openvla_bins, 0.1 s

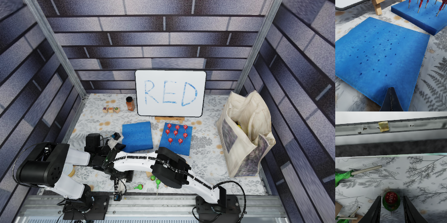R -211 342 820, 2 59 81, -100 -4 5, 34. L -253 201 923, 66 -5 75, 61 61 -50, 0. Camera 873, 0 -64 -77

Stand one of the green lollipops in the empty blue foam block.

128 128 128 128 128 128 92 128 131 129 127 128 128 0
